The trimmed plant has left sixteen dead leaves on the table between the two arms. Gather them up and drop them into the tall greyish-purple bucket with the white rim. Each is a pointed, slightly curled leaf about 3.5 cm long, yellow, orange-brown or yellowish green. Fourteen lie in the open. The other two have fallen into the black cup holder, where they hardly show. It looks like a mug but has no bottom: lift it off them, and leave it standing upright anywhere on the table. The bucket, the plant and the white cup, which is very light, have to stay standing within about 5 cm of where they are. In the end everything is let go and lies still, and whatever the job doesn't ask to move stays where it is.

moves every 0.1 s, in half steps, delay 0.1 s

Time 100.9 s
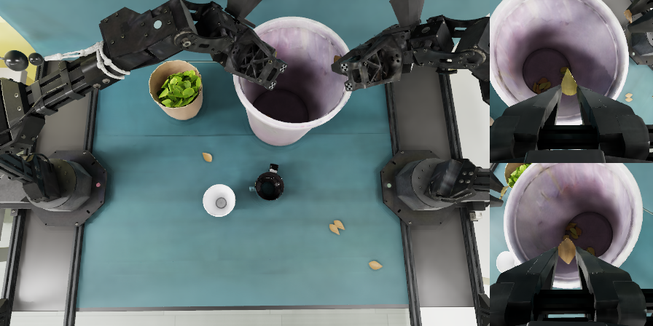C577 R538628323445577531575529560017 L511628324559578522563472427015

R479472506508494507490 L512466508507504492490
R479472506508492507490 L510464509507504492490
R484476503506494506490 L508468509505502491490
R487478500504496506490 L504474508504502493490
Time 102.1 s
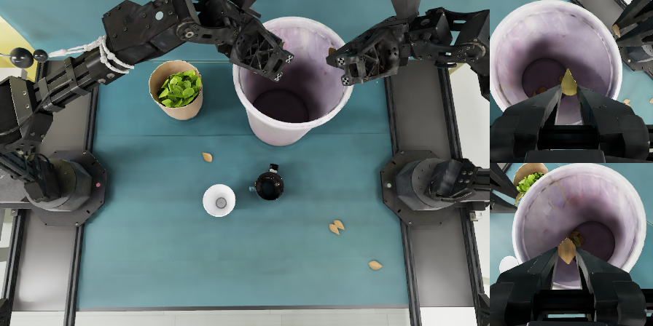C577 R535624324442574533572529563017 L513624325562575523561472426015

L499494497
L499492497
L499494497
L498496499
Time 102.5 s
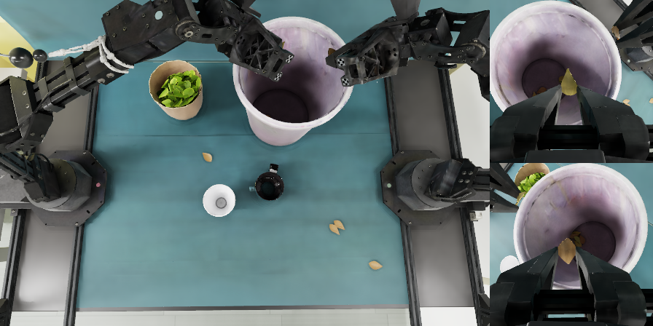C577 R535624324442574532572529564017 L513624325562575523561472425015

hold
hold
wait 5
R500498500500500500523 L500500500500500500525
R499500502500500500523 L500500500500500500525
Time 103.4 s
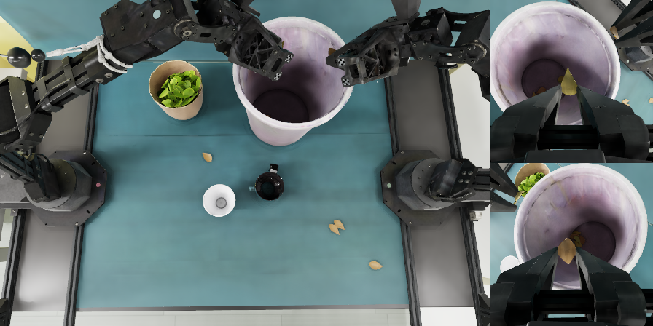C577 R535624324441574533572529564019 L513623325563575523560472425017

R508504490498500499519 L493504496503502503519
R515512480495500496500 L484512491504506506500
R526528460489500494500 L472522483509514511500
R534546446486498491500 L464530476510520516500
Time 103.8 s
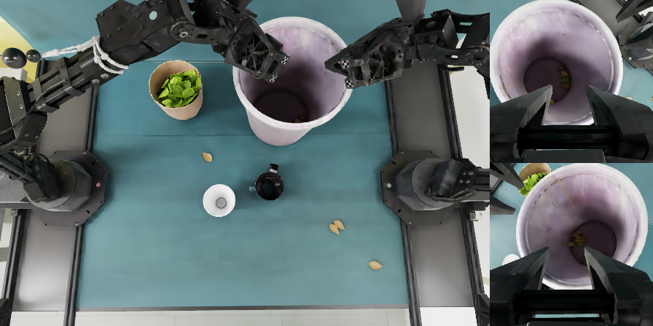C577 R537624321441575531572530563039 L510624324561576523558476422038

R537554436485498489500 L461536471511522518500
R538560435483496486500 L461540471509522518500
R537560436485496487500 L464544467508522520500
R539562439485496487500 L466544468508522520500
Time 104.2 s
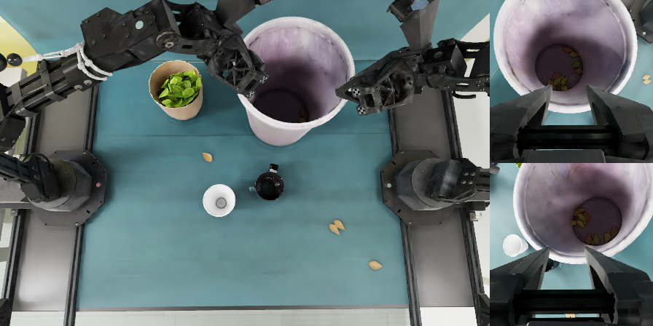C577 R542630311444579525572532562039 L503629322557580521551486415038

R537562436486494485500 L466548468508524520500
R537562436486494485500 L466550468509524518500
R535564438487492483500 L466552470506524519500
R535562438487490483500 L468552471506524519500
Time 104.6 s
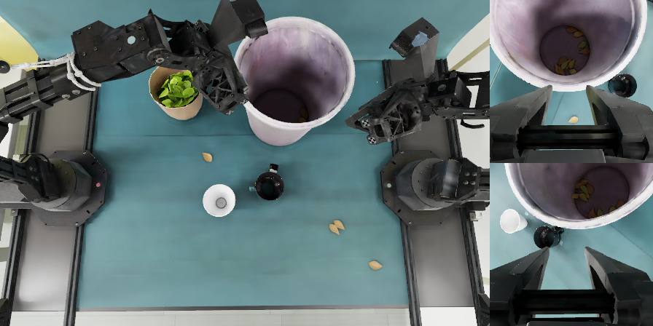C577 R549638299447584516571533563039 L496636317550585518538497407038

R535564438488490484500 L469554471506524519500
R536564436489490482500 L471556472506524519500
R537566436489488482500 L473558472507526517500
R537564438492486480500 L473560472505526518500
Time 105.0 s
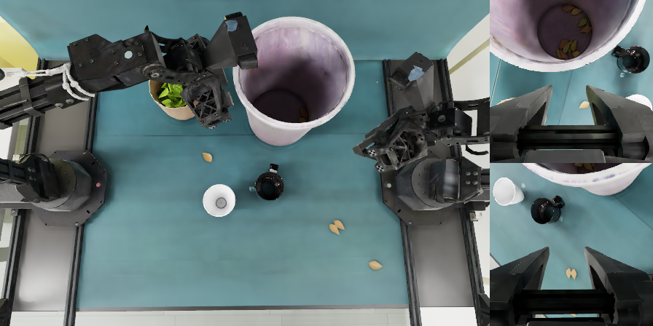C577 R555646288452588507568532565039 L490644313544589515523505403038

R536564440492484480500 L475560473505526518500
R537566438494482479500 L477560474505526518500
R537566438494482479500 L477562474505526518500
R537564438496482480500 L477560474503526516500
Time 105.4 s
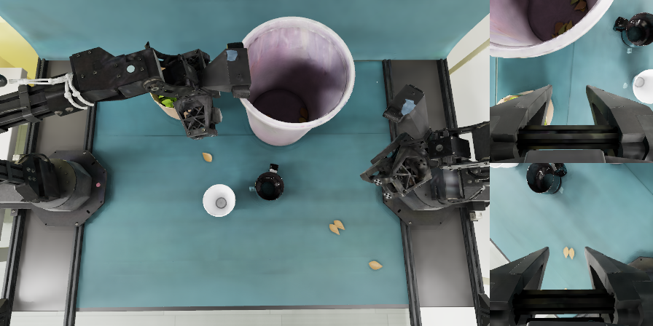C577 R560655277458591498564530571039 L485652310537592512507511401038

R536566440497480478500 L476562476503526518500
R536564440499478479500 L478562478503524518500
R536566442500478479500 L480566477503524518500
R536566442500478479500 L480566477503526518500
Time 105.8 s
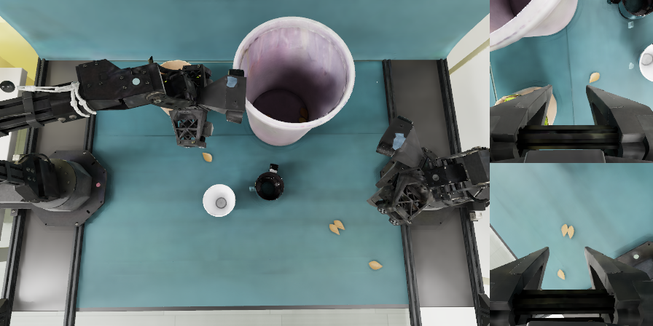C577 R565662267466594492557528577039 L481660308532594510492513401038

R536568442503476478500 L482568477503528518500
R537568443505476478500 L482570477500526519500
R537570445507476479500 L483574480500526519500
R536568447509478480500 L483578480500526521500
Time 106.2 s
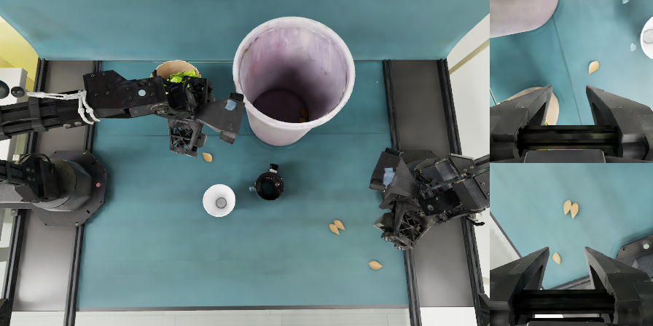C577 R571671255476596487546523586039 L478669306525596508473515405038

R536568447509478480500 L485578481500526521500
R538570447511478480500 L485578482500526521500
R538570449512480483500 L485582482500528521500
R539570452512482483500 L485580482498526520500
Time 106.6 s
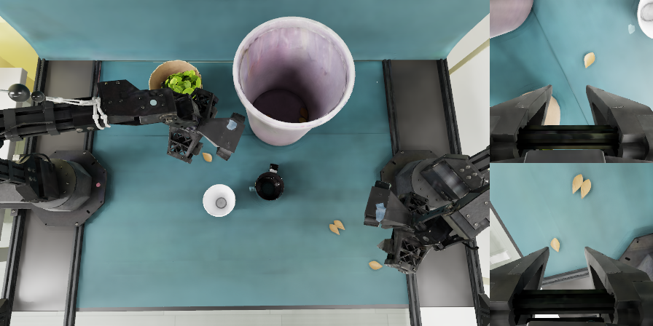C577 R576680244486598487535517592039 L475679304518598506457513411038

R538572454514484483500 L487580481498526520500
R537572457516484484500 L487580483498526520500
R527552475512490489500 L490560484497518516500
R523548480511494491500 L491556489498514514500
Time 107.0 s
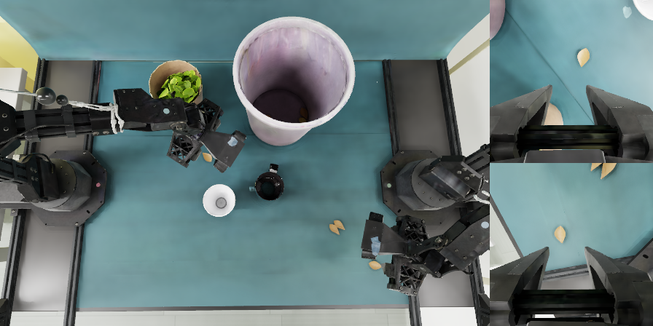C577 R580688235492599490527511596039 L474688303512599504444510417038

R520550483511496491500 L491556489498514514500
R523550482512494489500 L491558489497516516500
R518536491511496493500 L490546486496512513500
R514532496508500494500 L492542487496508511500
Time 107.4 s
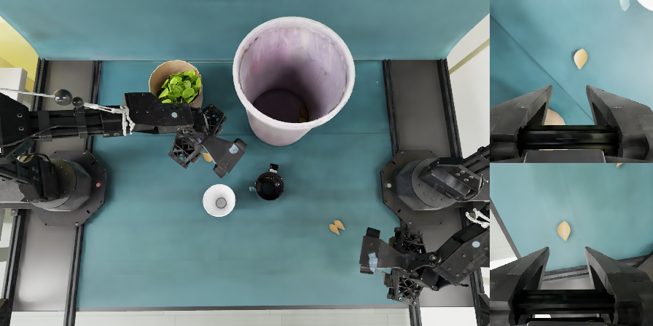C577 R583695231496600495524506597039 L474694303507600503436507423038

R510530495508500496500 L492540487496508511500
R509530497508500494500 L491540489496508511500
R509528499508500494500 L492538487496508511500
R509524499508500496500 L492534487497506510500
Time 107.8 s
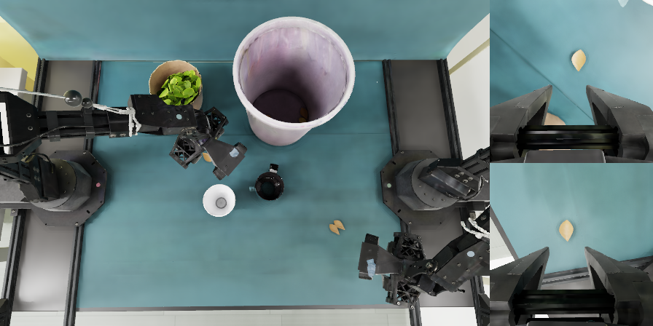C577 R584699229498600497523504597039 L474697303505600502433505426038

R509522499508500496500 L492534487497506510500
R509522499506500496500 L491534489497506510500
R506522500506502496500 L491534489497506510500
R506516502505502497500 L491528489497504510500
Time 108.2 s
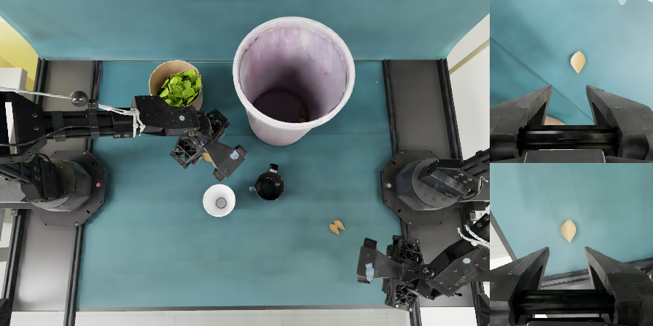C577 R584701228499600498523502597039 L474699303504600502431504428038

R507512504505502497500 L491526489497502510500
R506508506 L491522489498502508500
R504508508 L493520489498502508500
R502508507 L491520489498500508500
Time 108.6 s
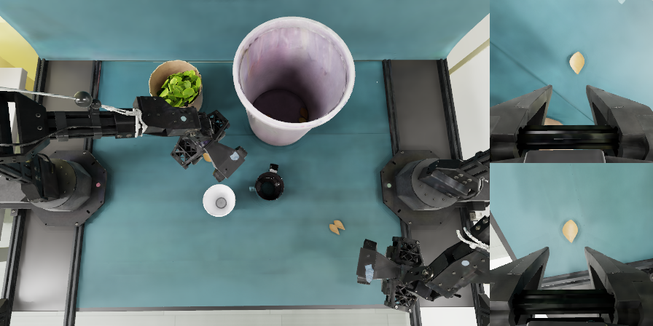C577 R585702227499600498523502597039 L473699303503600502430503429038

R504508508 L491520489498500508500
R504506508 L495516490
R503502505 L494512492
R503504505 L497504497
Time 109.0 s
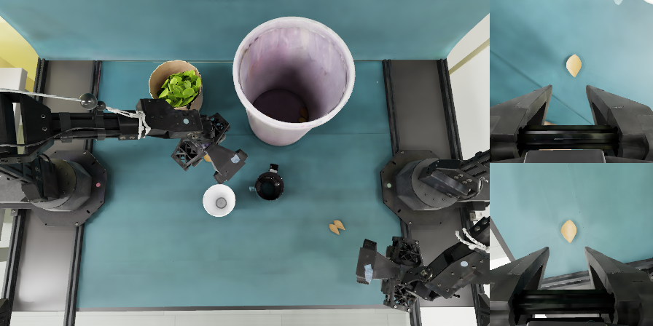C577 R585702228499600499524501597039 L473702302500600501429501429038

R503502505
R501502504
R501502504
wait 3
R499524504 L502528494
R496548505 L504554489
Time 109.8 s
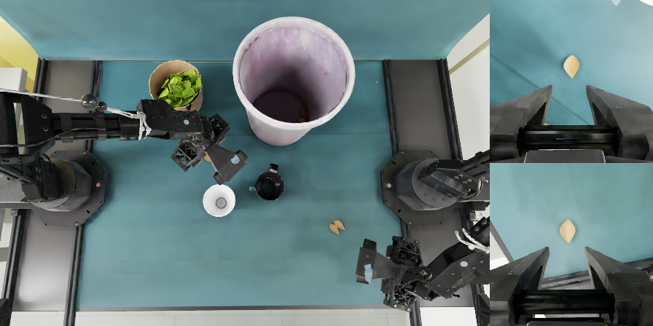C577 R585703228500600500524500597039 L473703301500600500430500428038

R494554504501498498500 L504558487
R494546504 L504548487501504498500
R494532504 L502534492
R497524503500500500500 L501524496
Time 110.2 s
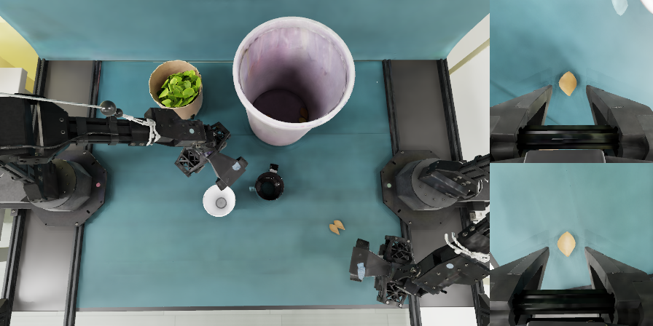C577 R584711228500600500522500597039 L473711299500600500430500429038

R499516502 L501514498
R499510502 L501510498
R497502501500500500461 L501506498500502500461
R499500502500500500461 L502504501500502500460
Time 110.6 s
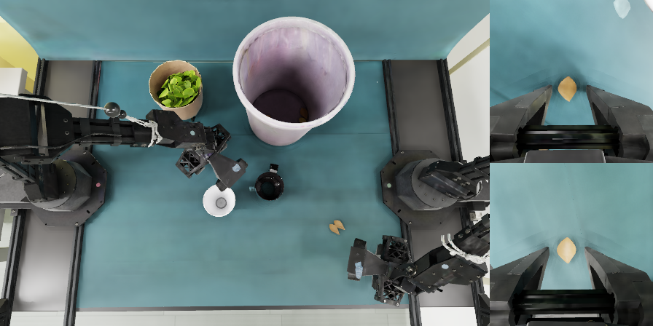C577 R584713228500600500522500597026 L473713299500600500430501429025

R499500502500500500474 L499504502499502502475
R501502504500500500482 L500498500499502502482
R499500502500500500482 L500498500500502500483
R499500502500500500483 L499498502500502500483
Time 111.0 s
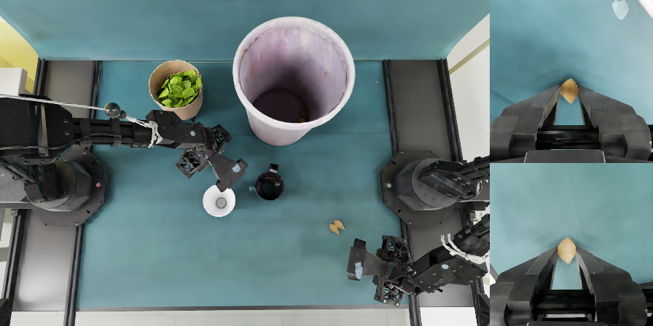C577 R584713228500600500522500597018 L473713299500600500430500429017

R499488502 L501490503
R501478504 L501482503
R493448508492496504490 L501462503501500496490
R487428513487492508490 L507442504502496492490
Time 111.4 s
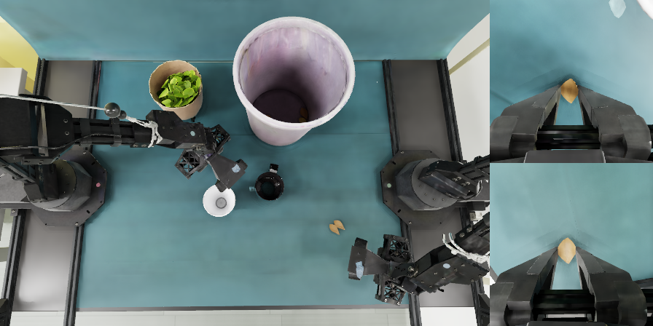C577 R585710229500600500521500598018 L472712298498600500430499429017

R476404530481494515490 L513416506503492484490
R470392547479498519490 L515400507504488480490
R460390565478506522490 L516390509506486477490
R457396574482512524490 L516390509506486475490
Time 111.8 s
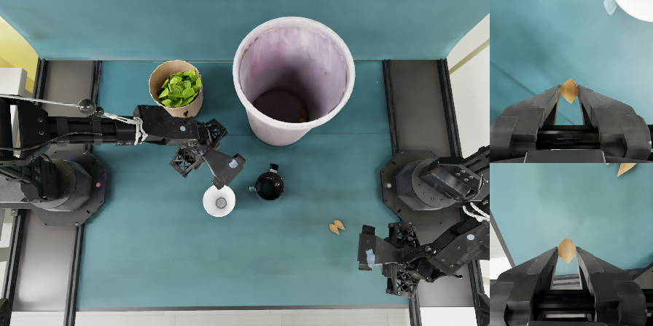C577 R580692236490599488517514598018 L472699298505600501434504425017

R455402580486518525490 L515390511504486474490
R452406583488522523490 L517388514504484474490
R449408586491528527490 L520388517504484476490
R443404586493532527490 L519390521504482476490
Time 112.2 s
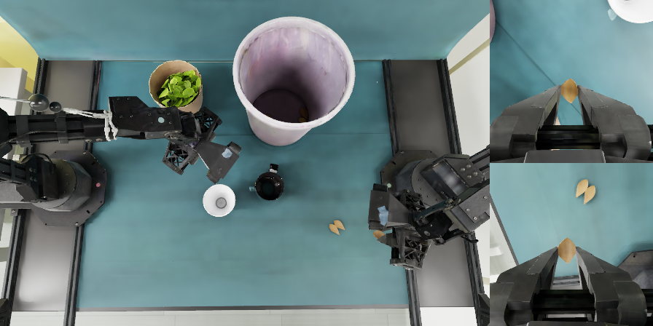C577 R573677252474595484527523593018 L474683299517599504442513419017

R440404588497534528490 L522392524504482476490
R439406592500536527490 L521390526504482476490
R438410593502536526490 L526390530504482474490
R439410596505536525490 L527390532502480473490
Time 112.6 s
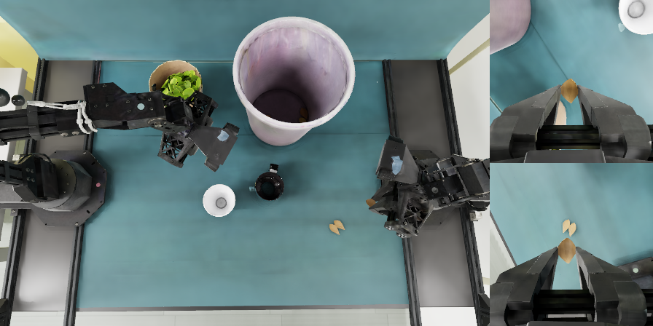C577 R563664268458590491542528586018 L476667302527596507453519414017

R439410598507534523490 L532394538502480475490
R436412599510532522490 L536396539502480475490
R443424585509526518490 L541400543502480475490
R449434572508520515490 L545408542502480475490
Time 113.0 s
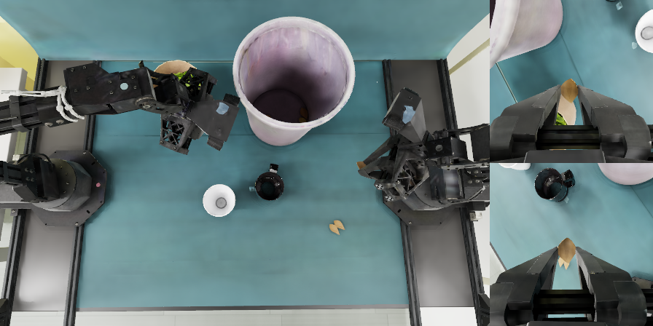C577 R555651284448585505555530578018 L482652307538592511466524409017

R465454543505510510490 L535436534502486482490
R465456543505510510490 L539442536501486484490
R464452547507510511490 L546438540502484482490
R470458541505510510490 L539448534503486484490
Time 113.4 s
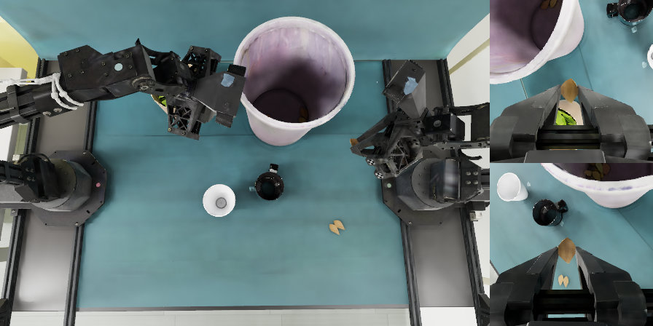C577 R550645292445583511560529575017 L488643311545588514476527407017

R467456544505510510490 L542446539502486482490
R463454549507508511490 L551442544502486480490
R469458543506508508490 L542450539501488484490
R468454546506510508490 L545450538502488482490
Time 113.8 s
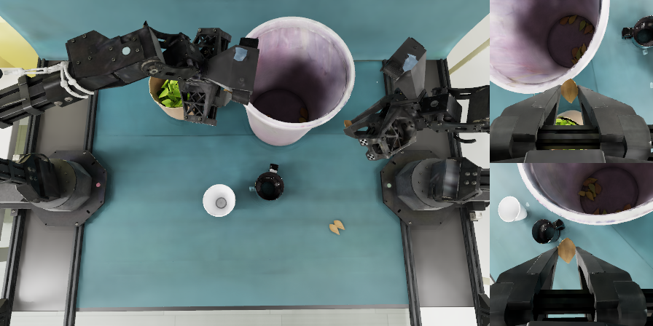C577 R546640300443581517563529572017 L495637316550585517485528405017

R462450553508508509490 L551448538502488482490
R459444562510510509490 L553446538502488482490
R459442562507510511490 L545450536502488482490
R469456545506506508490 L529460528502492486490
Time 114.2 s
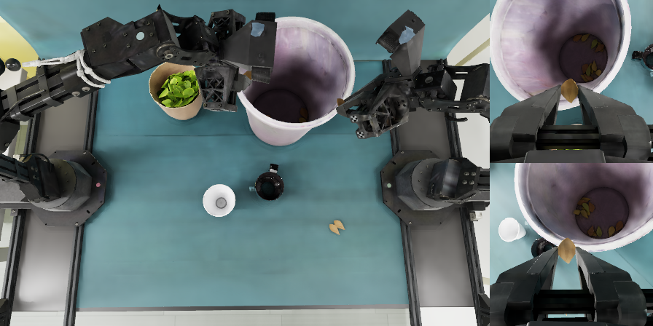C577 R541634309442578523566528569017 L504631320556581519493528404017

R471460537506504508490 L524464524502494488490
R472460535506504506490 L524464524502492488490
R475462532504504508490 L520466521502494488490
R480466529504504506490 L519466521504494489490
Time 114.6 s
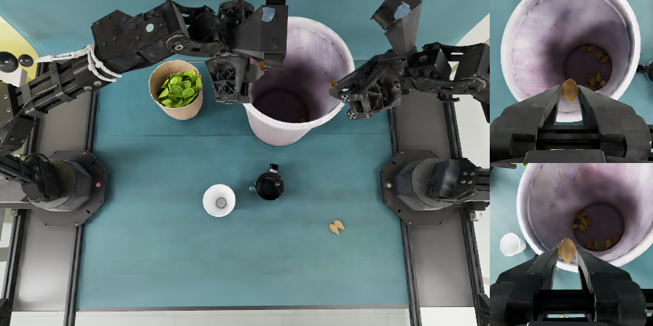C577 R537631313442577526567528568017 L507629322558579520496528404017

R483468526504504506490 L514468521503494490490
R482470522504502506490 L513468519503494490490
R486472517504502506490 L509472518502496492490
R488474517503502505490 L507474517502496492490
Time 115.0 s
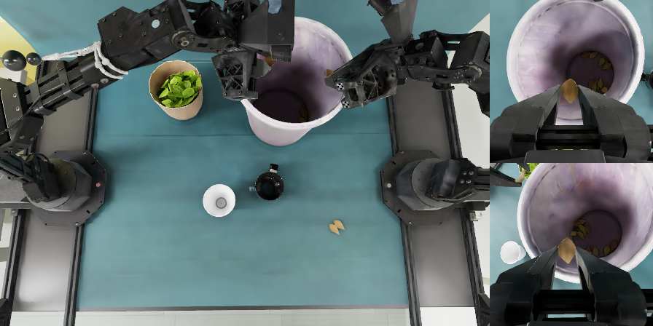C577 R535628317442576528569528567017 L510627324560577521498528404017

R488474517503502505490 L507472517502496492490
R488472519503502505490 L508470515503496490490
R486472517504500506490 L508472515502496492490
R490476511 L504472514502496492490
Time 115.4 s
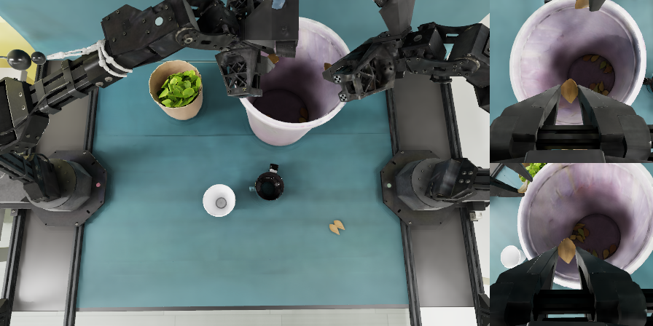C577 R534627319442576529569527567017 L512626324561577522500528404017

R491478508 L500476513502498492490
R494482506 L498476512504498493490
R494482506 L498478514504498495490
R494484506 L496476513504498495490
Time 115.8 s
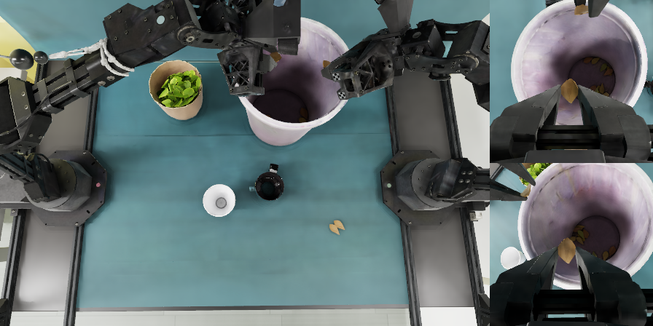C577 R534626320442576529569527567017 L513626325561576522500528404017

R494480506 L498478508504498495490
R496486505 L498486508
R497492501 L499490502
R498496499 L501492498
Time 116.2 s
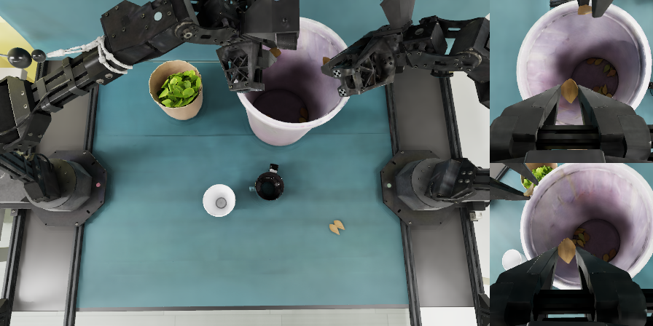C577 R533624320441575530569528567017 L512624326562575523501529404017

L498494499
L498494499
L498494499
hold
L499494497
L498496499
hold
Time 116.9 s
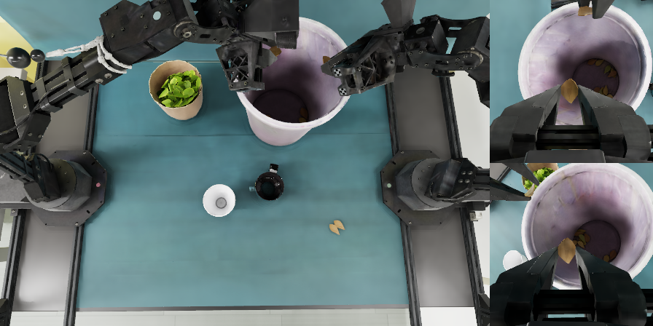C577 R533624320440574530568528567017 L512623326562575524502529404017

hold
hold
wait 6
R500500500498500499537 L500498500498500499522
R500498500498500499537 L500500500498500499521
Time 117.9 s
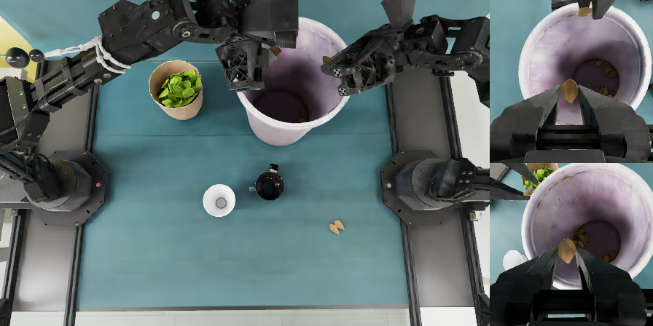C577 R533624320440574530568528567021 L512623326562574524502529404018

R506504487501496498529 L497498497498500499540
R513514479502492494510 L493500496498498499529
R522526457502482488500 L489502490496498499517
R530538440502476482500 L483504486496496501500
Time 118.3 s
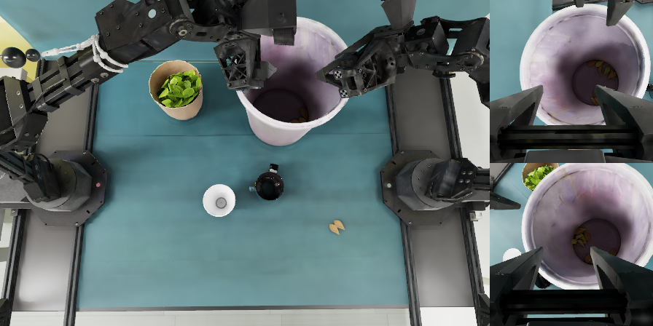C577 R534625318441576528566526570053 L511621326564573524503528404063

R531548430502470480500 L480512483493496502500
R533550431504470480500 L478512478493496502500
R534554433502470480500 L478510476492496499500
R532554433502468480500 L477512474492496499500
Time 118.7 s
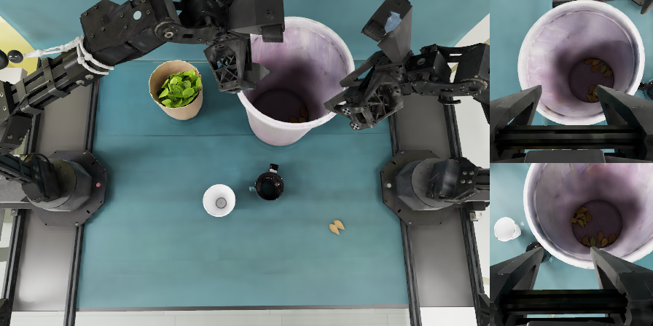C577 R538632307445581520555517581053 L507621324564573524508524403063

R532556435502468482500 L480516472491496501500
R530558434504466482500 L478516470493496502500
R530558434504466480500 L478516470493498502500
R530560434504464480500 L480516470491498501500
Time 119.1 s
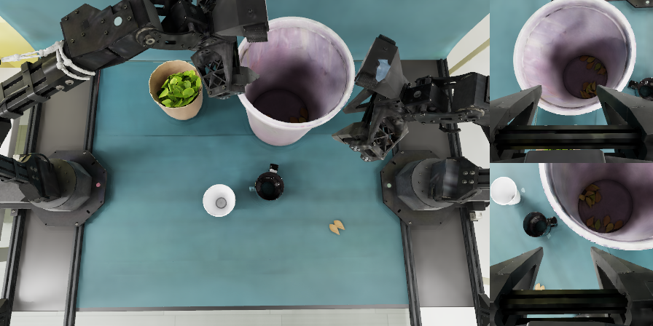C577 R543641296451586511539510591053 L502620321564573523513520403063

R531560436504462480500 L481518473491496501500
R530562438504464480500 L480516472491496501500
R530562438504462480500 L480518470493498502500
R529564438504462480500 L480520470493498502500
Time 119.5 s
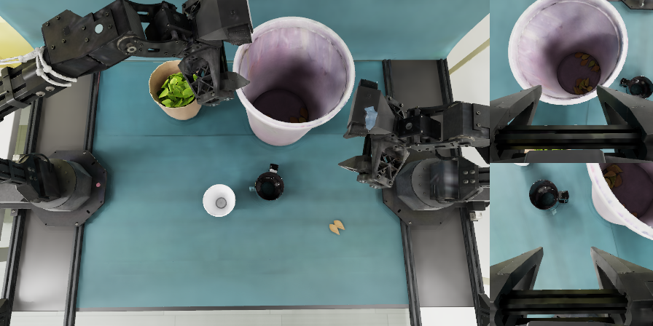C577 R547650285458591504519504598053 L498620318565573523517515403063

R530566440504462480500 L481520473492498504500
R529566442504460480500 L481520475492498504500
R526566445506460483500 L481520475491498503500
R524568445506460483500 L480520472491498503500
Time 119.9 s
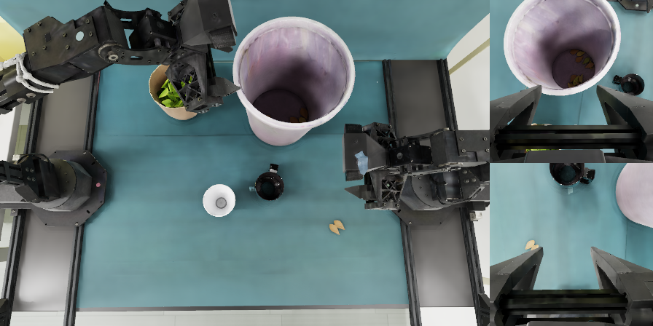C577 R550659275466594498495500600053 L493619315565573522520511403063

R526574445506462481500 L481522473491498503500
R526574445506462481500 L482524471492498504500
R525576449506462481500 L481522473492496504500
R526576452509462480500 L482524471492498504500
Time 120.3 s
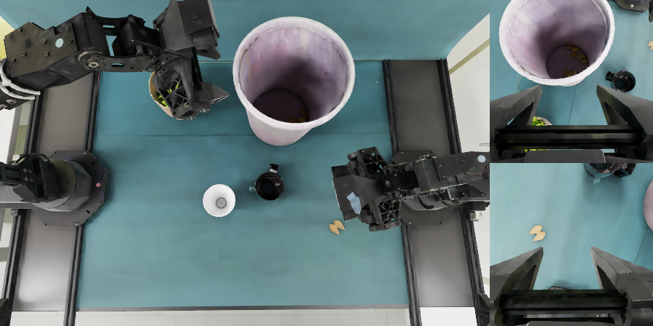C577 R553670266475597495471498596053 L489619311566573521524506403063

R526576454508462482500 L483522474492498504500
R525578456508462482500 L483524475492498504500
R525580462508464482500 L486524479492498504500
R524580464508466482500 L491526482494500504500
